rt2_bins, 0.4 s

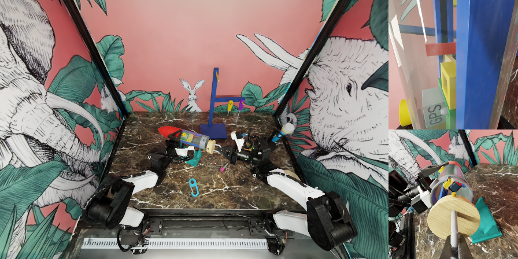R 297 -72 226, 38 91 -14, 78 -40 -47, 6. L 380 123 217, 89 -45 1, -4 -10 -99, 71. Camera -106 52 886, 62 0 -78, 0 -100 0

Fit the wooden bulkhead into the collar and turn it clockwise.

0 128 128 129 128 128 128 255 128 128 128 128 128 128 173
